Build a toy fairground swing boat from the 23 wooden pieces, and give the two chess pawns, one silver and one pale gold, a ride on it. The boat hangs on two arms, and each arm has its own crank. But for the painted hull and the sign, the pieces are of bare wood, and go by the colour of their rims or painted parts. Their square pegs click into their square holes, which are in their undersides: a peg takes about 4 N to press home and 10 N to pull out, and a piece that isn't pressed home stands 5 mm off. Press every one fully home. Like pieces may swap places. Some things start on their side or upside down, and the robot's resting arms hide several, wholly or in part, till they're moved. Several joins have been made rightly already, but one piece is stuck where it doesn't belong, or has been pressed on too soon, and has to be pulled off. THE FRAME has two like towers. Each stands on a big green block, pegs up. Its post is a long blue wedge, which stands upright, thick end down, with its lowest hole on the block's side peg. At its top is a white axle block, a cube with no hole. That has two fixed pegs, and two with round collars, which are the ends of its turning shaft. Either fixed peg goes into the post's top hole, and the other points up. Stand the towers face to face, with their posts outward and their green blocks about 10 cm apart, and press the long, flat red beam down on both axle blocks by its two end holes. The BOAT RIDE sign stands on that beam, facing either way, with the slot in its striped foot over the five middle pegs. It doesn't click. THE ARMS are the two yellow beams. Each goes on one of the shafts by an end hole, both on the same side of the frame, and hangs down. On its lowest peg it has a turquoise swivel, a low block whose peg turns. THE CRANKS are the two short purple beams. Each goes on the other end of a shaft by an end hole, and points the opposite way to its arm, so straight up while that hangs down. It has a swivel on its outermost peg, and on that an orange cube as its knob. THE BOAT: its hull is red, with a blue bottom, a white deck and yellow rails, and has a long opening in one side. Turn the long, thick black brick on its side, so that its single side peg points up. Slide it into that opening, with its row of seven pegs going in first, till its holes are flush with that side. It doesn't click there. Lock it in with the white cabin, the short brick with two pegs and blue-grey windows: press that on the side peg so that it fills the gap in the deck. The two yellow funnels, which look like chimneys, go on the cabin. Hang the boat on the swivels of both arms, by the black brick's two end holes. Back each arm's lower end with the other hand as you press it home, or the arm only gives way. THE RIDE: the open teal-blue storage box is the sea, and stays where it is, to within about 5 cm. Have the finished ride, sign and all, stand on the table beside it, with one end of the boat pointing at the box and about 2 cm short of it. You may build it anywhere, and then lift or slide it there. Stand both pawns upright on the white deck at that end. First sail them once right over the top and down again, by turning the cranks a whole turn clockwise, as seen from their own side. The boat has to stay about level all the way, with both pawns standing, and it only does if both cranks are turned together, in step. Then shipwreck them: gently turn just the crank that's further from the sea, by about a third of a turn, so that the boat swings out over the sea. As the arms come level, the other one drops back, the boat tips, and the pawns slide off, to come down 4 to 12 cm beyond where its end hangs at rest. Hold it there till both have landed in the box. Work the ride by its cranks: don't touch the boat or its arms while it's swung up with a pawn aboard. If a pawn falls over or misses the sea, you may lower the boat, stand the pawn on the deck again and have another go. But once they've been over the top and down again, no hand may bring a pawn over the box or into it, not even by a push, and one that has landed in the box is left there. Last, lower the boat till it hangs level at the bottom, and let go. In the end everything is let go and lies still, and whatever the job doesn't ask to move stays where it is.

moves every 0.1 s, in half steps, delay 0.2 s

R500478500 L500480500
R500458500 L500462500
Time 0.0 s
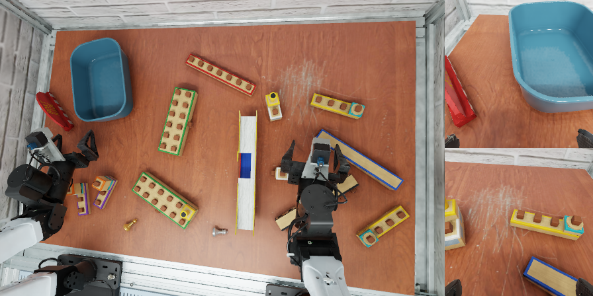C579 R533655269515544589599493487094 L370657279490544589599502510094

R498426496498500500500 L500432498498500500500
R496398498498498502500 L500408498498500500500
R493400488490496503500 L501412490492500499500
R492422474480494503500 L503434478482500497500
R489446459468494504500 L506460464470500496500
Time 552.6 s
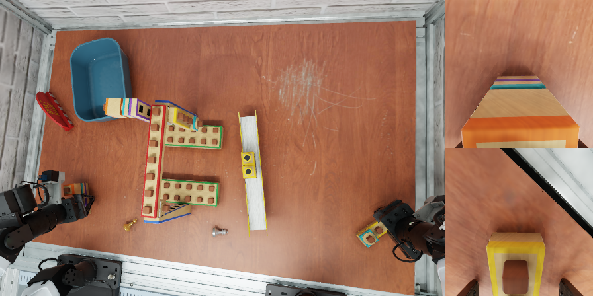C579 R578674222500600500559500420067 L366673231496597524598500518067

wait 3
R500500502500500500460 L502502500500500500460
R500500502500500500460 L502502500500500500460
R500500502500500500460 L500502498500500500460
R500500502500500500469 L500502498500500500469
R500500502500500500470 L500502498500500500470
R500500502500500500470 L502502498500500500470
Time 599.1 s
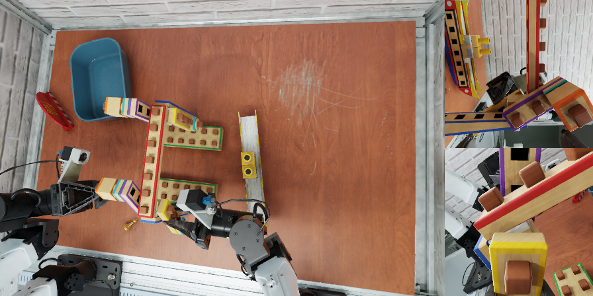C579 R451630229400501510509552585031 L422623242599500517500400500067

R507504508558498494490
R507502508554498495490
R506502506550496497490
R506500504540496497490
R504500502532496498490
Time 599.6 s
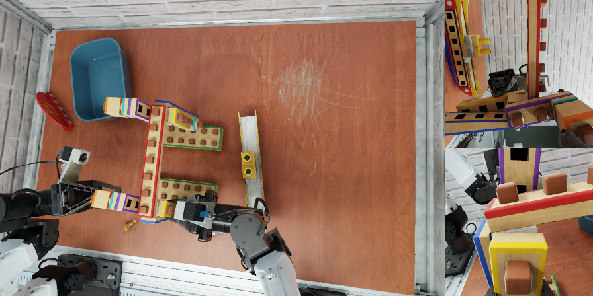C579 R451631232401501511510518598031 L422623242599500517500400500067

R506500500522496499490
R506500498514496499490
R506500496508496499490
R506500494
R504500494
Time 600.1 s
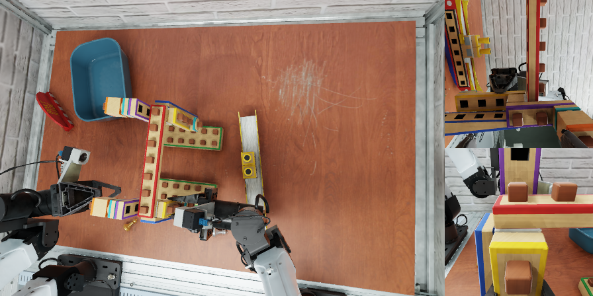C579 R451631233401500510510502599031 L422623242599500517500400500067

R504500494
R504500494
R504500494
R504500494
R504500494
R504500494
R502500494
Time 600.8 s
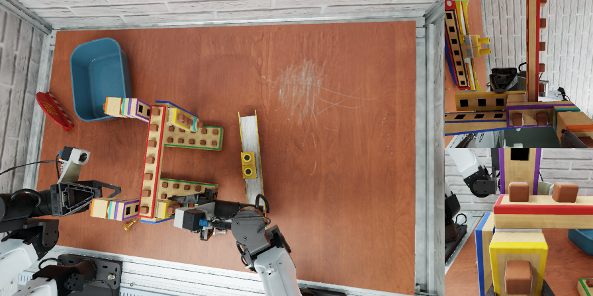C579 R451631233401500510510500599031 L422623242599500517500400500067

R502500496
hold
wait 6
R500500498500500500516
R500500500500500500516
R500500500500500500515
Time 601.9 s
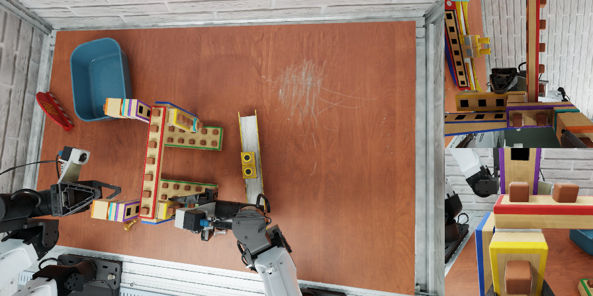C579 R452631233400500509509500600031 L422623242599500517500400500067

R500506498
R498510496496498496500
R498510496494498496500
R498512496494498496500
R498512496494498496500
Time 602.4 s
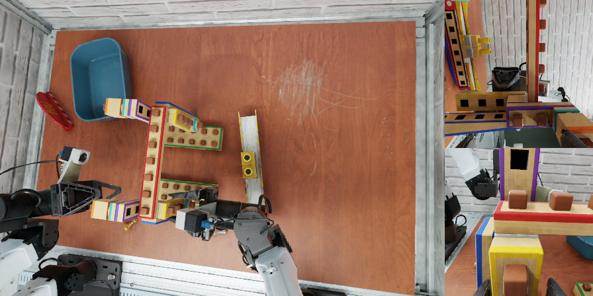C579 R452630233400498510510497599046 L422623242599500517500400500067

R498512496494498496500
R496512496492498497500
R496512496492498497500
R496512496492498497500
R496512496492498497500
R496512496492498497500
R498512498494500496500
R498510500494500496500
R500508500
R500506500
R500504500
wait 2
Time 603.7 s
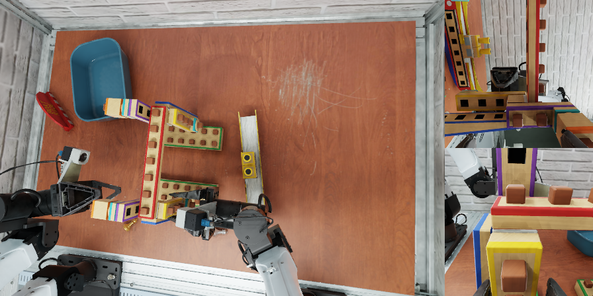C579 R452631233400500510510499600046 L422623242599500517500400500067

hold
hold
hold
hold
hold
hold
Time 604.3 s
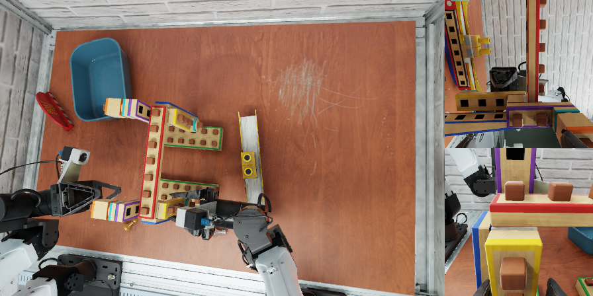C579 R452631233400500510510500600046 L422623242599500517500400500067

hold
R512498499
R524498498
R549498489
R575498479
R560500474500498498500
R554500464502498494500
R551502457501498488500
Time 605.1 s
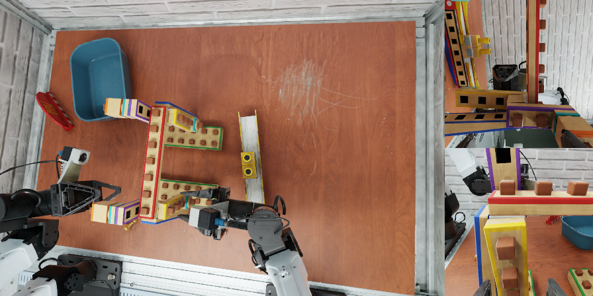C579 R460630234401500513513500599046 L422623242599500517500400500067

R557514458499502482500
R556526470497504478500
R549544479492502476500
R545558483486502475500
R545556487488500477500
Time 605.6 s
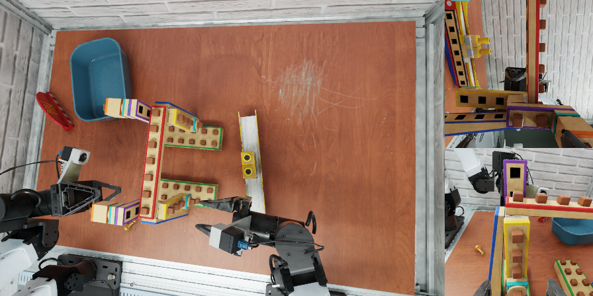C579 R471626230402505517517492598046 L422623242599500517500400500067

R543544489493500478500
R542536491495498478500
R541534489497496480500
R543536487497494480500
R543538485495492480500
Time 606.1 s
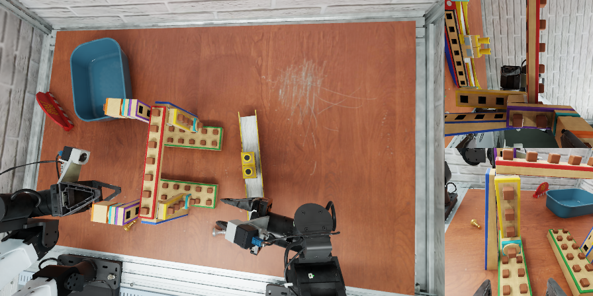C579 R480633232404519522521493597046 L422623242599500517500400500067

R545542485493490480500
R545544485491490481500
R549546485491488479500
R551548487489486479500
R556552496488482475500
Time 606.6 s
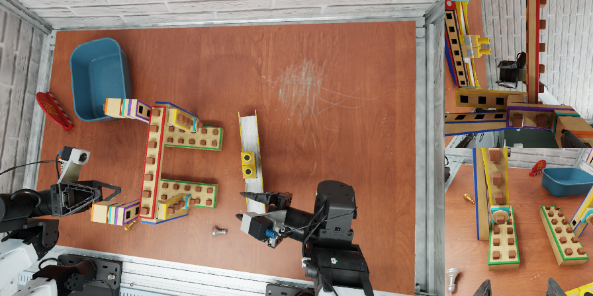C579 R490638235408533523520489597046 L422623242599500517500400500067

R560554504486478475500
R542542493487478481500
R530536504485474485500
R521532517481470489500
R518526523482474493500
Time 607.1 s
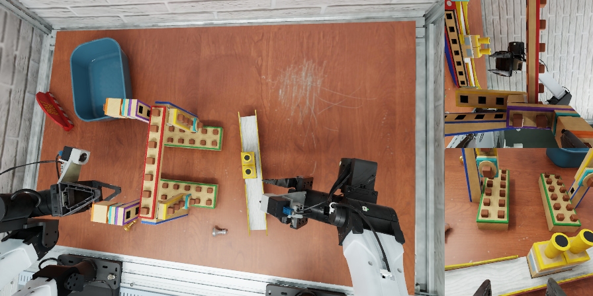C579 R502646241413547516512489599046 L422623242599500517500400500067

R506524524480476499500
R493516508480480503500
R489510511480484505500
R480510505480488505500
R478508499480490505500
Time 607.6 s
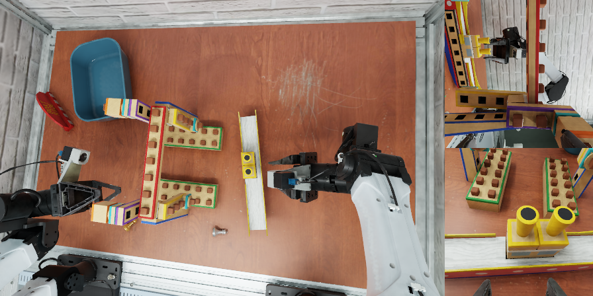C579 R506650252415553504498491600046 L422623242599500517500400500067

R478508495480492505500
R481508491480494505500
R483508489480496505500
R483510489480496507500
R483510489482496507500
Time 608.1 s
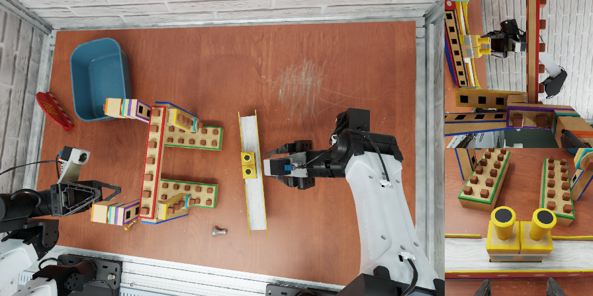C579 R505651257415553499494492599046 L422623242599500517500400500067

R481510489482496505500
R481508487482496505500
R483506487482498505500
R485506487482498505500
R487508483482500505500
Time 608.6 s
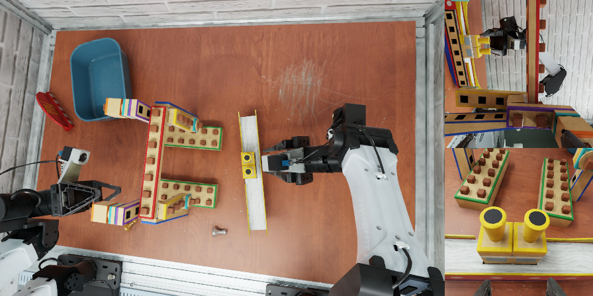C579 R504652259415552498493492599046 L422623242599500517500400500067

R487508485482500507500
R487508483482500505500
R487508483482500505500
R487508483482500505500
R487508483482500505500
R487508483482500507500
R489506483484500505500
R491502485484500505500
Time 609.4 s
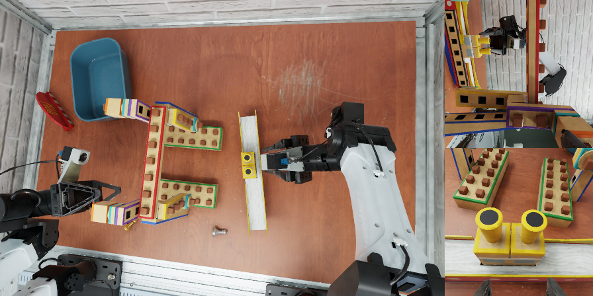C579 R503652259415552497492493599046 L422623242599500517500400500067

R491500485486500505500
R491500485486500505500
R491502487486500505500
R491502487486500505500
R491502487486500505500
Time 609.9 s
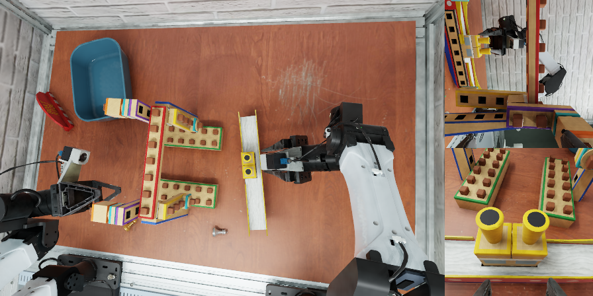C579 R503653259415552496492494599046 L422623242599500517500400500067

R491500487486500505500
R491500487486500505500
R491500489488500505500
R493498490490500505500
R493498492492500505500
R493500492492500505500
R493500492492500505500
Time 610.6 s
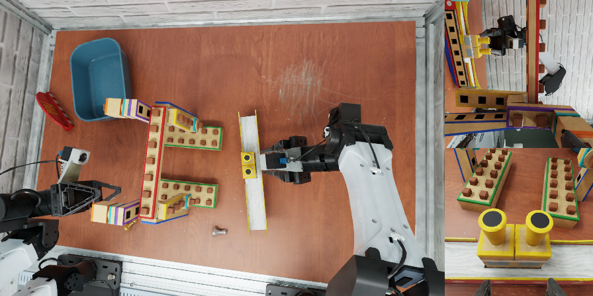C579 R502653258415552495492496600046 L422623242599500517500400500067

R493500492492500505500
R493498492492500505500
R493498492492500505500
R493498492492500505500
R493498492492500505500
R493500492492500505500
R491498489492500505540
R489498485492500505540
R491498489494500504527
R495500492494502504506
R488504493492502505500
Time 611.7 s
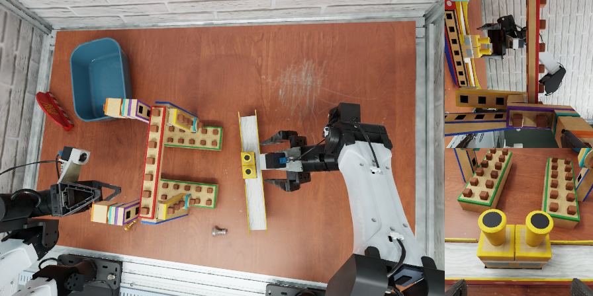C579 R502653258415552494491497600087 L422623242599500517500400500067

R477508491492502505500
R465514490494500506500
R459518489494500506500
R463516490494502506500
R470514494496504506500
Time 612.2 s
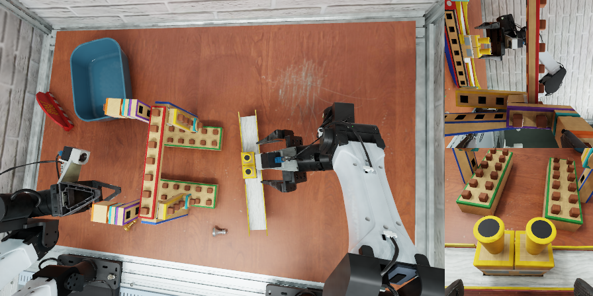C579 R500654258415552493491498600091 L422623242599500517500400500067

R476510496496504506500
R478506495498504506500
R478504495498502506500
R478504493498502506500
R482500493498502506500
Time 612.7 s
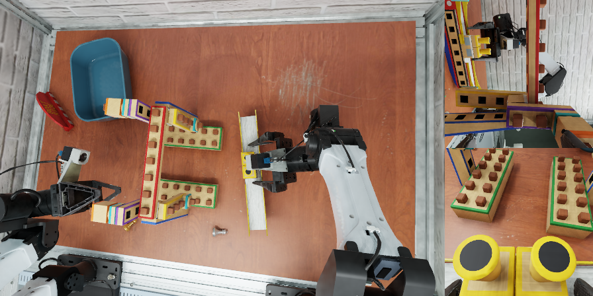C579 R495657257415552492491499600091 L422623242599500517500400500067

R484500493498502506500
R488498493498502506500
R488496493498502506500
R490496493
R491496491
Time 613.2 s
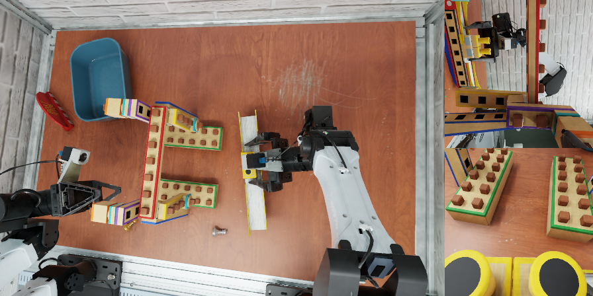C579 R493659257415551493491499600091 L422623242599500517500400500067

R491496491
R493496490
R493496490
R493496490
R493496490
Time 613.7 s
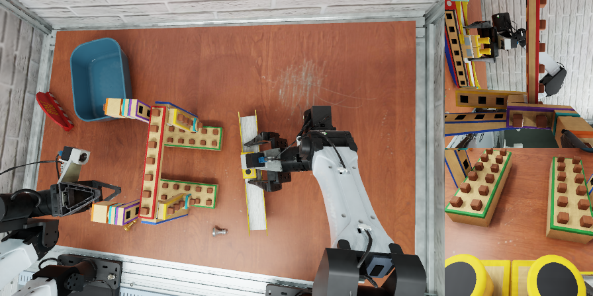C579 R492659258414551493492500600091 L422623242599500517500400500067

R493496490
R493496492
R496496494
R498496496
R500496498
R502496498
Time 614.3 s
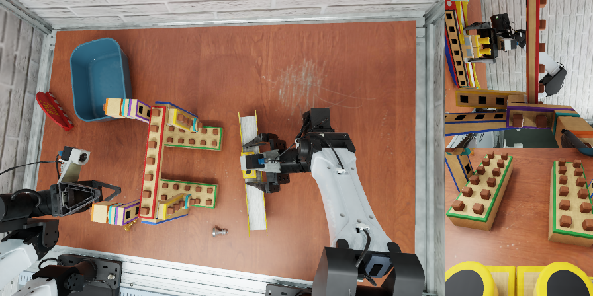C579 R491659257413549493492500600091 L422623242599500517500400500067

R502496498
R502496498
R502496498
R502496498
R502496498
R502496500
R502496500
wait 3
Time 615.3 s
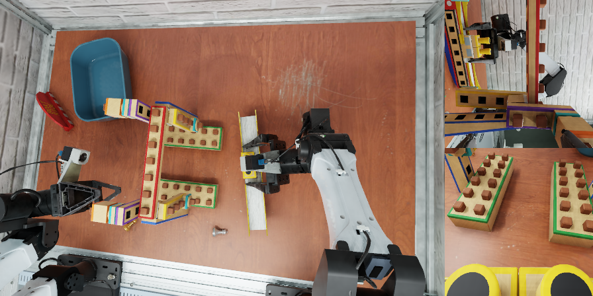C579 R491658256413549493492500600091 L422623242599500517500400500067

R502500500500500498460
R502500500500500498460
R502500500500500498460
R500500500500500498460
R500500500500500498460
R500500500500500498460
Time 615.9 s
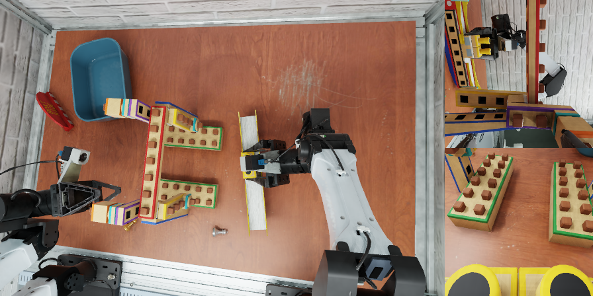C579 R491658256413549493492500600063 L422623242599500517500400500067

hold
hold
hold
hold
hold
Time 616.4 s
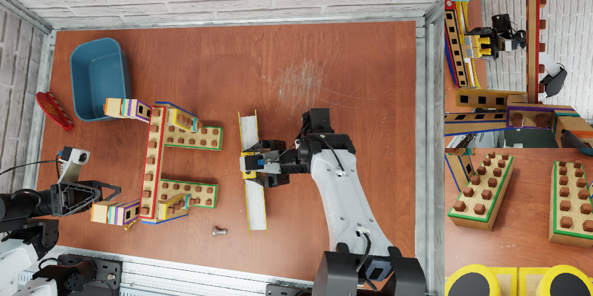C579 R491658256413550493492500600063 L422623242599500517500400500067

R500488500 L501504508508498503500
R500478500 L501506514514498505500
R488452503500502500490 L504510528527498510500
R476426506502504502490 L505510542539498514500
R451412513504508506490 L505516550547498517500
R433410520505510508490 L507526550547500519500
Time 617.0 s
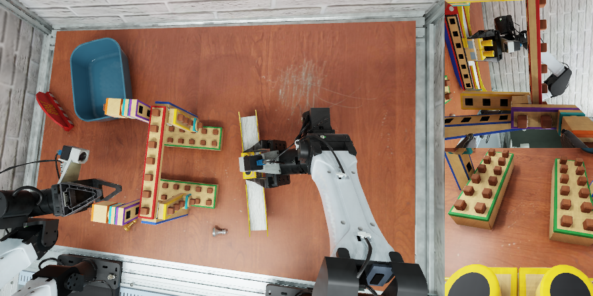C579 R491657256415552493492500600063 L422623243599502517503400492067

R447436521503510508490 L506524532535500516500
R451452523503512508490 L508524528535502518500
R456460527501514508490 L510526527539504520500
R454458525505512508490 L512528531545506521500
R450454525507508508490 L512532531548508523500
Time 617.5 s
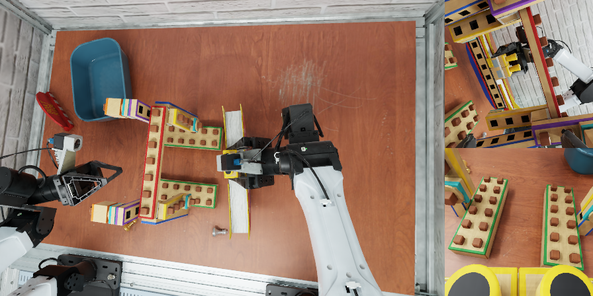C579 R482646257415553497495499600063 L422626251598507520513406467067

R458458525509506509490 L512536525548510523500
R465468524508506507490 L512534523548512525500
R473472522508506507490 L513534519548514525500
R477474520508504507490 L513536515548514525500
R481474515509502509490 L513536509548518525500
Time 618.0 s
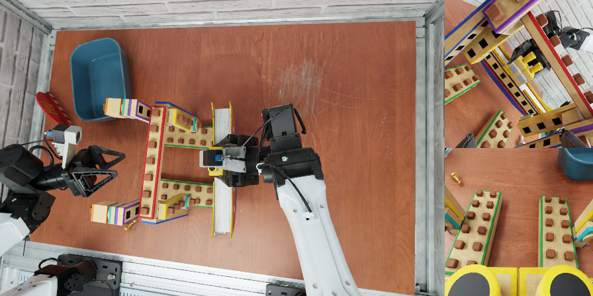C579 R475643258415553499499500600063 L423629256597513520523421443067

R485474517511500509490 L512536507546520525500
R487476515511500509490 L510532503546522523500
R487476515511498509490 L512532499544524523500
R489476513511498509490 L512534493543526521500
R489476513511498509490 L511532491541528521500
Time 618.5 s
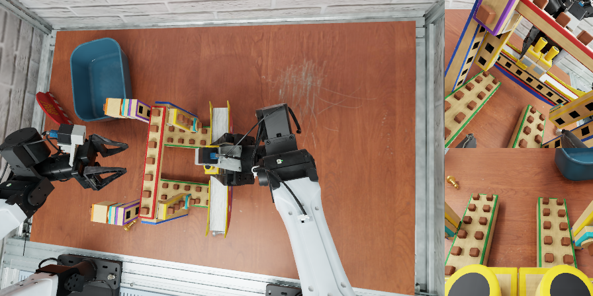C579 R473642259416554501502501600063 L424633260596522517527446420067

R491474513513498509490 L511528487541530519500
R491476513513498509490 L511526485541532519500
R491476513513496509490 L511524481535530516500
R491474513513496509490 L509522479531528514500
R491474513513496509490 L509520477523526511500
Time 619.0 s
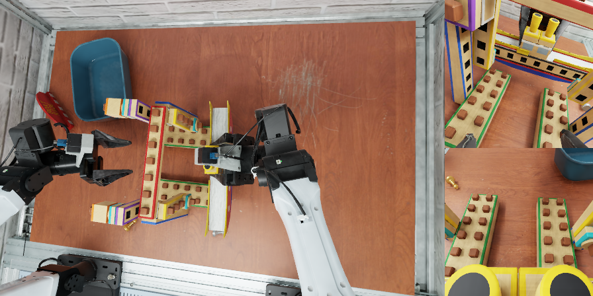C579 R472643259416553501502501600063 L425637260594532511518479404067

R491474513513498509490 L509516479519524509500
R491474513513496509490 L509512481512520505500
R491474513513496509490 L507510484508516503500
R491474513512496507490 L507508486502514502500
R491474513512496507490 L507508488498512502500
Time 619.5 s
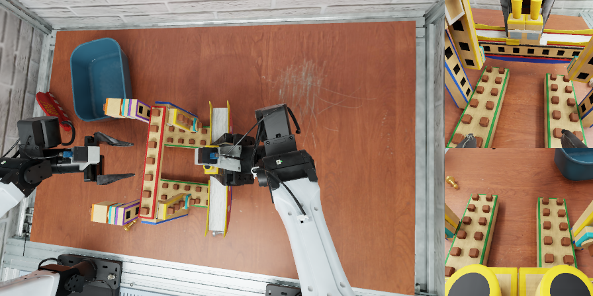C579 R472643259416553501502501600063 L425639259593537506507497400067

R491474513511496509490 L509506489496510502500
R491474513511496509490 L509506487494508500500
R491474513511496509490 L509506487494506500500
R491472513511496509490 L507506490492504499500
R491474513511496509490 L507504490492504499500
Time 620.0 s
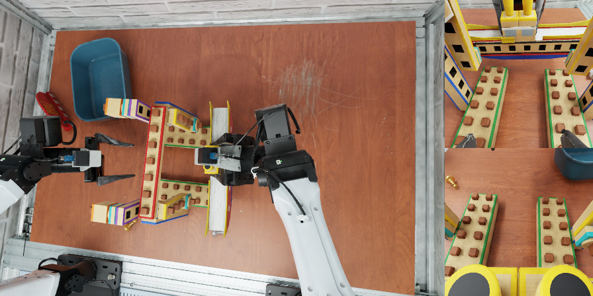C579 R472643259416554501502501600063 L425639258592539504503503400067

R491474513511496509490 L507504490492504499500
R491474513511496509490 L507504490490504499500
R491472513511496509490 L507504490490504499500
R491472513511496509490 L507504490490504499500
R491474513511496509490 L507504490490504499500
R491474513511496509490 L509504489490504497500
R491474513511498509490 L509504489490504497500
